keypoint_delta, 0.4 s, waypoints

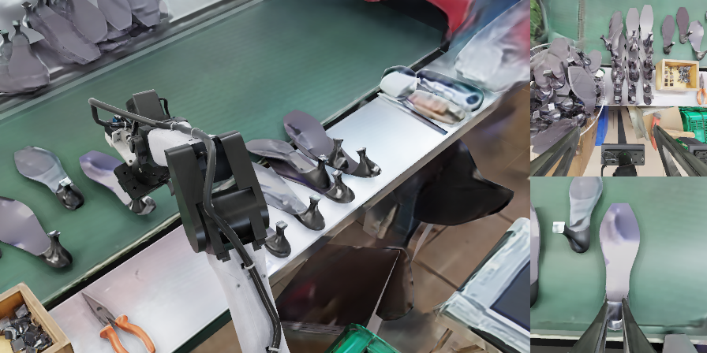R -231 812 812, -41 82 40, 71 1 70, 14. L -507 539 158, -33 87 36, 71 -2 70, 92. Camera 878, 1 69 72, 100 -1 0

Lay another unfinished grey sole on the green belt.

R498508508515501515495501494 L500500500500500500500500500
